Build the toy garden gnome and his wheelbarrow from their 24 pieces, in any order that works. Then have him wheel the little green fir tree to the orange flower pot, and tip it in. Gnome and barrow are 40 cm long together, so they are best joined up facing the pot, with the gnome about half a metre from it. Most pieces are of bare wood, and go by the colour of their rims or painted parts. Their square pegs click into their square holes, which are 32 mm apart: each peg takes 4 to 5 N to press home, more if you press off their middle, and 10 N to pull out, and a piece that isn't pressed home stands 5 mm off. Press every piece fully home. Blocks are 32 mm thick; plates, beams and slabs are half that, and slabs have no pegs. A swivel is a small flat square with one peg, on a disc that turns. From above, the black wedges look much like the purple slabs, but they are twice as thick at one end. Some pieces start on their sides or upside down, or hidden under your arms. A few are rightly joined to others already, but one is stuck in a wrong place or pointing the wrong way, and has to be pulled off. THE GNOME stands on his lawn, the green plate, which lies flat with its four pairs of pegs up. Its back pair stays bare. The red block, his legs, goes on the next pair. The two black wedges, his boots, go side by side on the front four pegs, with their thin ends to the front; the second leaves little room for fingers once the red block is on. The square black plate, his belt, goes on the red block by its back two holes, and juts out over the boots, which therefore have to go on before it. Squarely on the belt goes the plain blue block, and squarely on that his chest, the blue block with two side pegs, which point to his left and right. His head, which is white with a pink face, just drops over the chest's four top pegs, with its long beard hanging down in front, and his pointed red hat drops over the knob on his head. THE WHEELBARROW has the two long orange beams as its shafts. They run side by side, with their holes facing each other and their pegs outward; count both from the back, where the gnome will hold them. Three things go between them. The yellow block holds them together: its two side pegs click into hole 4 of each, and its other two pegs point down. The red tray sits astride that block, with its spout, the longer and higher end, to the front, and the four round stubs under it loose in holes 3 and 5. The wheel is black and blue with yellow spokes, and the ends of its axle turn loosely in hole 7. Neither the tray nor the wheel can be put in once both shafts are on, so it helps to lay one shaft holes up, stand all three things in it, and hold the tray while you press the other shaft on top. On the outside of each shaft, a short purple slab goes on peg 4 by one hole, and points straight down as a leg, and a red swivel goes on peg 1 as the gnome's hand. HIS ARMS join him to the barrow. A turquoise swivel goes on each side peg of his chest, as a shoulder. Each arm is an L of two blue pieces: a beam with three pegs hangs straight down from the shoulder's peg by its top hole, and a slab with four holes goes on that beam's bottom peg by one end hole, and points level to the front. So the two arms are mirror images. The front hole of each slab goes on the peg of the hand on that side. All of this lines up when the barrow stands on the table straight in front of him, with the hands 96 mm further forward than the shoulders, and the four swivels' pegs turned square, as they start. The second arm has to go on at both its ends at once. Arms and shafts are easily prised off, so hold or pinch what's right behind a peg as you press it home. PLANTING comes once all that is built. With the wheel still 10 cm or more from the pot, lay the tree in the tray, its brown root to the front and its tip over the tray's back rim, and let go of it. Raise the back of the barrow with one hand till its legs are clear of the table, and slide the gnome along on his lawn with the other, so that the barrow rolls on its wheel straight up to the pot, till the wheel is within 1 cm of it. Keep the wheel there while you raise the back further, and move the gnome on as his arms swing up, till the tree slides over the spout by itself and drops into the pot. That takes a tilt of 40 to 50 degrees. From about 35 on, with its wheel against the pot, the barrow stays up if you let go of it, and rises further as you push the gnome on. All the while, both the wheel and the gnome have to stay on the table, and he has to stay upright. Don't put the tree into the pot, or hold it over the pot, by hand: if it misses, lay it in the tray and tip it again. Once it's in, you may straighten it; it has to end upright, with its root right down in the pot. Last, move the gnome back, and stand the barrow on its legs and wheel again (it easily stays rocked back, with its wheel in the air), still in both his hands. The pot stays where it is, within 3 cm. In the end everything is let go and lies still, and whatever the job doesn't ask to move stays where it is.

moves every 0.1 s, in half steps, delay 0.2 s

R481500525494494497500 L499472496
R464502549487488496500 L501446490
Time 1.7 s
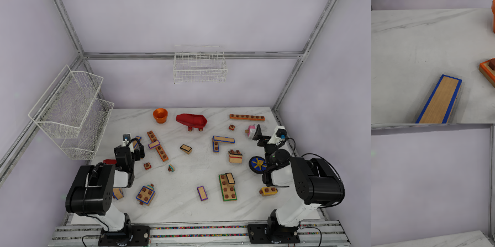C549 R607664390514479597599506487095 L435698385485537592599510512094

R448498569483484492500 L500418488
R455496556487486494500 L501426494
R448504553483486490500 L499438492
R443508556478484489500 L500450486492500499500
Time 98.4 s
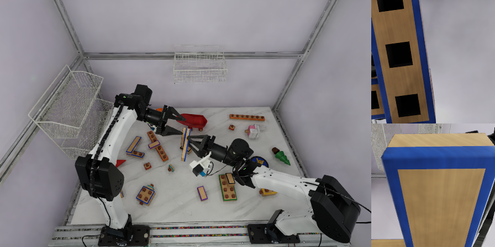C549 R507641354409490540507401491031 L504632365594533493516473595056

R528428545488518500490 L473504491523502503500
R541446549482522498490 L468516488525500503500
R550474560473526493490 L463526483529500502500
R548484562473528493490 L463526483527500503500
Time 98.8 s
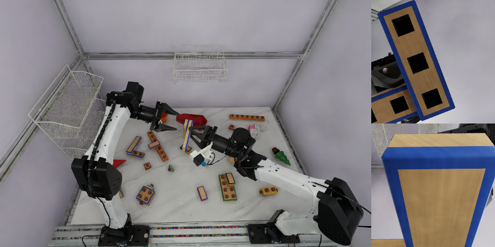C549 R509634361411495545504400496031 L499631367595533499515459590056

R555486564473530493490 L472514485527500503500
R561496563469532494490 L482508488525502503500
R553498554473528495490 L486508486519500504500
R562500559473532495490 L488504487512500502500
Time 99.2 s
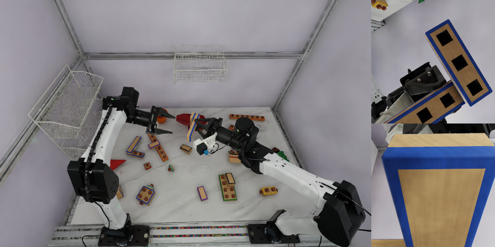C549 R516633370416505554499400509031 L495635366594533502515451586056

R564508558471532496490 L490500487508500503500
R557508549475528495490 L490498487506500503500
R565512552473532495490 L492498487504498503500
R569518550471532496490 L492498487
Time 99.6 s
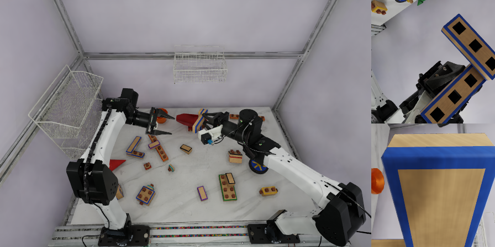C549 R524634378424516563498402522031 L494636366595532502516447583056

R562512542475528497490 L492498487
R570514543473532497490 L492498485
R574518541471534498490 L492498485
R565512534476530499490 L492500487
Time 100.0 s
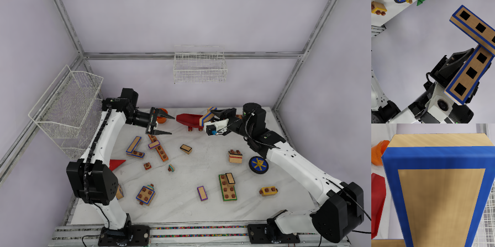C549 R534637385434527570498406535031 L494636366595532503516446583056

R573516533475532497490 L493504491
R578522528473534497490 L493506493
R570516525478530499490 L493504493
R575518523476532499490 L493504493
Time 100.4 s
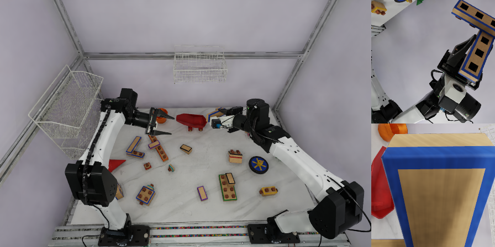C549 R543641389444538574502412547031 L494635365595532503516446582056

R579522520473534497490 L495504493
R571516517480530499490 L493504493
R576520514478532499490 L493504493
R582524510476534499490 L495504493
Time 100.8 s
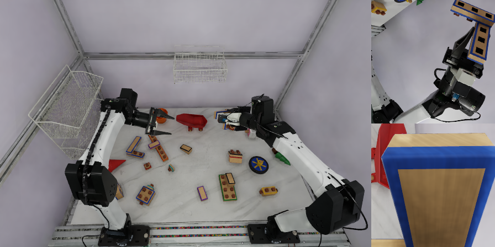C549 R555645393456548575508418557031 L494635366595532503516446582056

R572518509480530499490 L495504493
R577520504478532499490 L495504493
R581524500475534497490 L495504493
R572518499478530499490 L495504493
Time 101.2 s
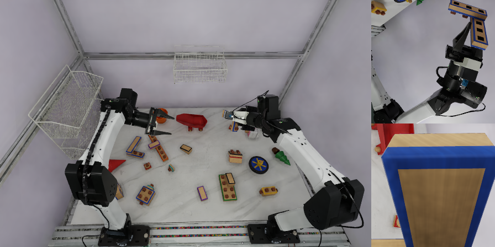C549 R566650394467558575516426565031 L494635366595532503516446582056

R580522494478534499490 L495504493
R581526488476534499490 L495504495
R571522489480530499490 L496504499
R577524486477532497490 L496506501
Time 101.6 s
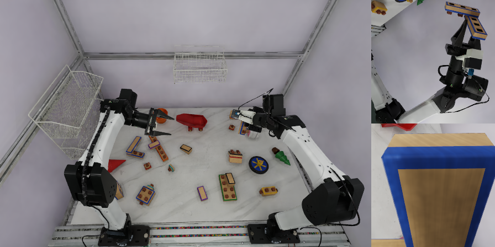C549 R576654394477567571525434570031 L494635365595532503516446582056

R578526482475534497490 L496506501
R570522483478532499490 L498506500
R576524476478534499490 L498506500
R577526468476534499490 L498506500
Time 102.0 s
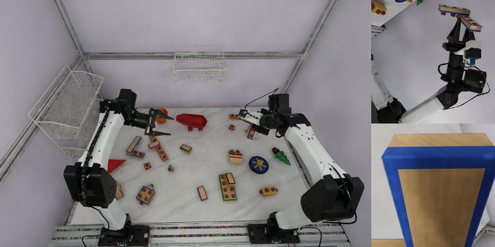C549 R587659392487575565536442573031 L494635365595532504516445582056

R569522471480530499490 L498506500
R570524467477532497490 L498506500
R572526461475534497490 L498506500
R564522464477530497490 L498504500
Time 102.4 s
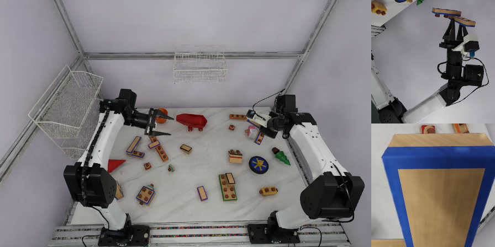C549 R598663388496582558547451573031 L494635365594533504516445582056

R569524459475534497490 L498504500
R569526453474534499490 L498504500
R561522456478530499490 L498504500
R562524450476532499490 L498504500
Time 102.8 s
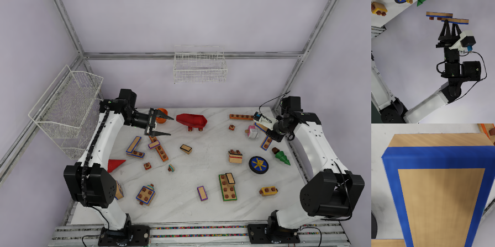C549 R607668383504588548557459571031 L494635365594533504516446582056

R561526444473534497490
R554524447475530497490
R557528440471532498490
R556530432470534500490
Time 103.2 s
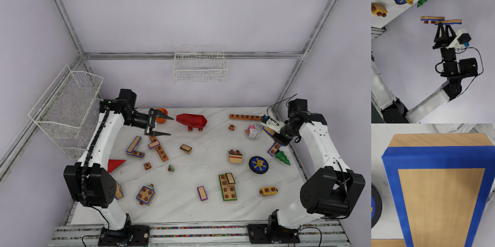C549 R617672376510593536569468564031 L493635365594534504516446582056

R548528437474530499490
R550530431472530500490
R547532423468532500490
R541534426470528500490
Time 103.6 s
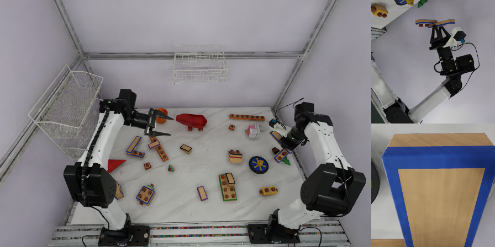C549 R624675370514596526577473558031 L493635365594534504516446582056

R540540418466530500490
R537542411464532503490
R532536419468528502490
R531536413464530503490
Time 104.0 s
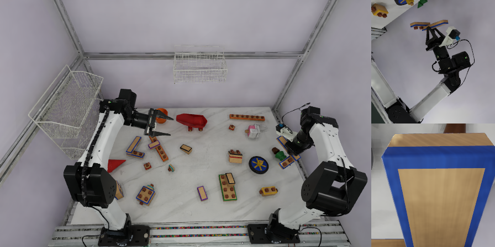C549 R631679362515598514585480548031 L493635365594534504516446582056

R528538408462530503490
R524532416466526502490
R522536408464528503490
R520536405462530505490
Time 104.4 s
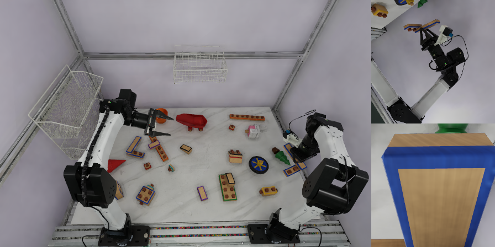C549 R636684353515599501592486537031 L493635365594534504516446582056

R517532413466526504490
R514538407462528505490
R510542404462528505490
R507538410464526505490
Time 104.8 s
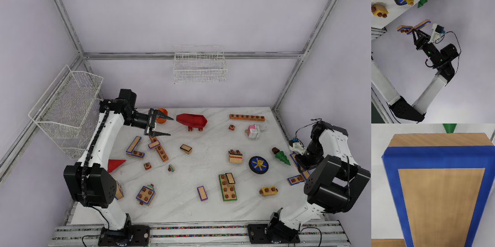C549 R641689343512598487597491525031 L493635365594534504516446582056

R507546412464524505490
R504554419466522504490
R503550429471518506490
R503552443474514503490
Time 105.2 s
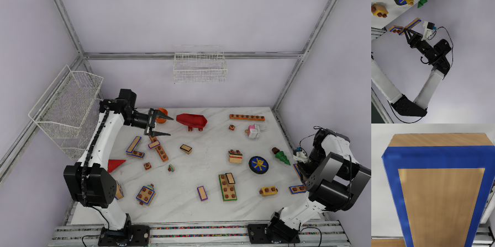C549 R642696333507596474599496512031 L493635365594534504516445582056

R503546457480508501490
R501546462482506500490
R500530466484504500490
R500526470486504500490
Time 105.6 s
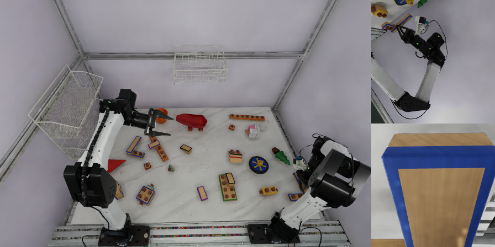C549 R643705327502594466600499505031 L493635365594534504516445582056

R498522472488502500490
R496524470486502502490
R496522470486500502490
R496518472486500502490
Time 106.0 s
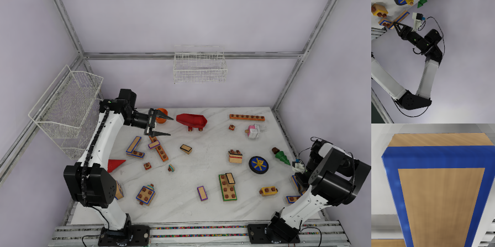C549 R643710326502594466600499503031 L493635365594534504516445582056

R494516471486500502490
R494516471486500504490
R494516469486500504490
R494512469486500504490
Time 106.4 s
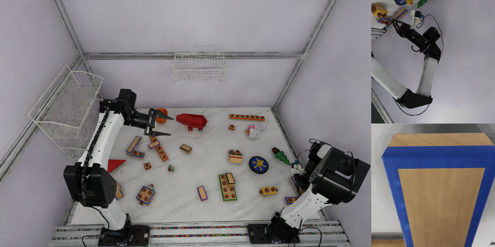C549 R644713326502594466600498503031 L493635365594534504516445582056

R492512469486500504490
R492512469486500504490
R492512469486500504490
R492512469486500504490
R494512469486500504490
R492512469486500504490
R492512469486500504490
R496508482492500501490 L497530504504502512500
R499502496498500500490 L493562507507502525500
R500500500500500500490 L493568509510502529500
R500500500500500500526 L487584508511504535500
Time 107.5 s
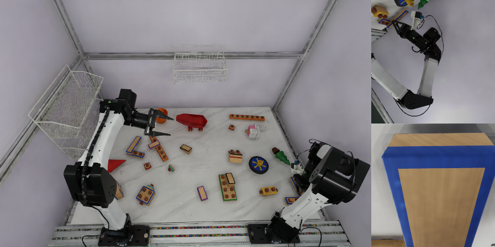C549 R644713326502594466600498503031 L493637365593535504517445582056

R502500498498500500526 L481594507511504539500
R499500496498500500523 L482588504509504535500
R495498491 L480592503509506539500
R494496487494500503500 L476594505514510543500
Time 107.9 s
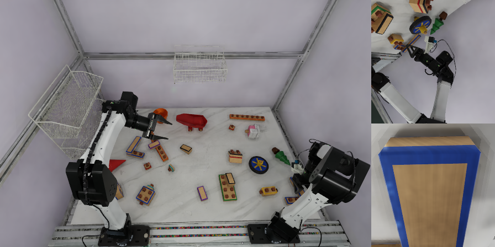C549 R645714327504594467600497503055 L490647367587549506525445580056

R494496485492500503500 L478582505511510537500
R492496485492500503500 L472588504511510539500
R492496483492500503500 L468592502512512543500
R492496483492500503500 L474578499509510535500
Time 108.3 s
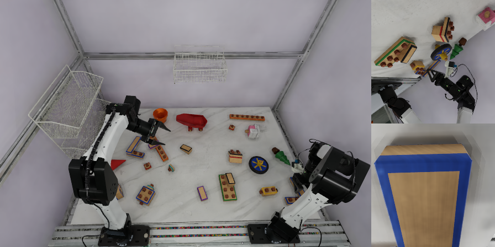C549 R645714328504595468600496503056 L487658367578563506537447576056

R492496483492500503500 L468578500511512539500
R492496483493500505500 L462584501512514543500
R491496481493500505500 L467572498509512537500
R490482487491500505500 L461574497509516539500
